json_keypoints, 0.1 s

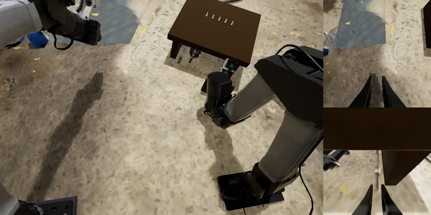R 391 -323 207, 80 -47 -37, -51 -86 -1, 20. L 518 125 319, 52 -23 -82, -41 -91 0, 23. Camera 58 -2 745, 38 -12 -92, -14 -99 7
{"right": {"points": [295.2, -266.2, 251.5, 401.6, -305.3, 207.2, 381.1, -339.9, 206.8]}, "left": {"points": [455.2, 153.3, 417.3, 508.7, 105.5, 318.7, 526.4, 145.1, 318.7]}}

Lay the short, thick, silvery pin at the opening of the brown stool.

{"right": {"points": [262.9, -267.1, 273.4, 365.0, -299.3, 215.2, 344.5, -336.6, 215.4]}, "left": {"points": [455.1, 153.4, 417.5, 508.4, 105.3, 318.8, 526.5, 145.5, 318.9]}}
